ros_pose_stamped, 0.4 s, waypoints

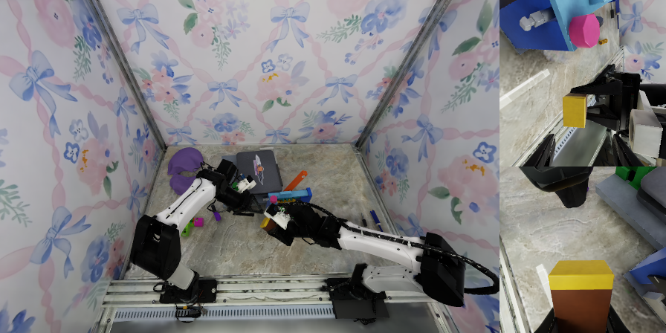R 188 -6 131, 28 65 -71, 86 -49 -11, 36. L 227 60 198, -20 -77 -61, -22 -57 79, 53. Camera -116 85 900, 62 -1 -78, -1 -100 0
right_pose: {position: {x: 0.1878, y: -0.0057, z: 0.1307}, orientation: {x: -0.810, y: -0.443, z: -0.302, w: 0.236}}
right_gripper: {position: 0.0357}
left_pose: {position: {x: 0.2266, y: 0.0602, z: 0.1980}, orientation: {x: 0.885, y: -0.144, z: -0.044, w: 0.441}}
left_gripper: {position: 0.0532}

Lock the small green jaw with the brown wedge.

right_pose: {position: {x: 0.1933, y: -0.0012, z: 0.1481}, orientation: {x: -0.796, y: -0.436, z: -0.333, w: 0.255}}
right_gripper: {position: 0.0216}
left_pose: {position: {x: 0.2186, y: 0.0614, z: 0.2005}, orientation: {x: 0.881, y: -0.136, z: -0.057, w: 0.449}}
left_gripper: {position: 0.0544}
